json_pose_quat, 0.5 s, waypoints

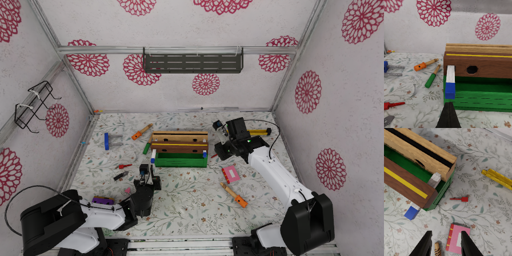R 343 -173 188, 51 29 -81, 51 -86 2, 38. L 280 124 142, 99 -2 -13, -2 -100 0, 0. Camera -117 -51 881, 64 0 -77, -1 -100 -1
{"right": {"position": [0.343, -0.173, 0.188], "rotation": [0.072, -0.916, -0.256, -0.301], "gripper": 0.038}, "left": {"position": [0.280, 0.124, 0.142], "rotation": [0.008, 0.750, -0.007, 0.661], "gripper": 0.000}}

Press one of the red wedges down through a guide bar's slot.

{"right": {"position": [0.348, -0.211, 0.182], "rotation": [0.135, -0.982, 0.020, -0.130], "gripper": 0.036}, "left": {"position": [0.280, 0.121, 0.142], "rotation": [0.013, 0.751, -0.011, 0.660]}}
